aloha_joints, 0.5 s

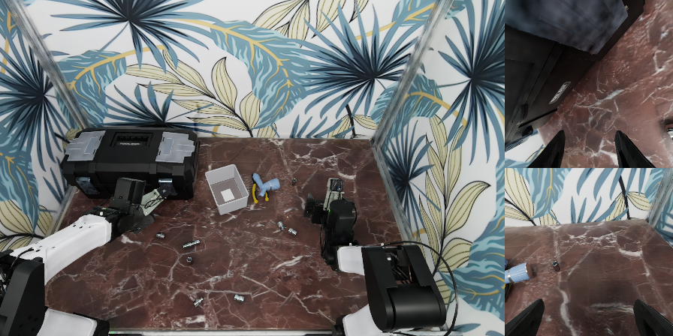R joints 3 87 23 44 6 5, 394 -299 102, 93 -5 -36, -7 -100 -4, 91. L joints -13 83 45 -16 -16 42, 359 268 88, 61 14 -78, -58 -59 -56, 53. Camera -108 -61 880, 62 -1 -78, 0 -100 1
[-0.233, 1.442, 0.787, -0.275, -0.283, 0.730, 0.58, 0.057, 1.514, 0.401, 0.772, 0.103, 0.084, 1.00]

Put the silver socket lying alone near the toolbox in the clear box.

[-0.252, 1.546, 0.967, -0.600, -0.192, 1.080, 0.57, 0.057, 1.514, 0.401, 0.772, 0.103, 0.084, 1.00]
